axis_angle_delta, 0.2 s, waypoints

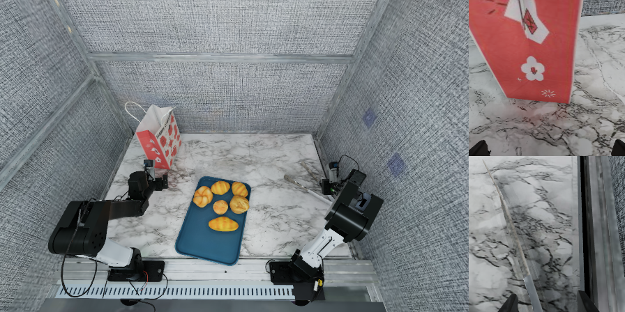R 376 -511 45, 71 4 -71, 6 -100 0, 44. L 394 306 86, 90 3 -44, 0 -100 -6, 95. Camera -125 -66 878, 62 0 -78, 0 -100 0

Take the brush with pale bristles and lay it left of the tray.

right position: -0.4 0.4 -2.2; rotation: 0.20 0.79 -0.58 1.9; gripper: 4.4
left position: 0.0 0.0 0.0
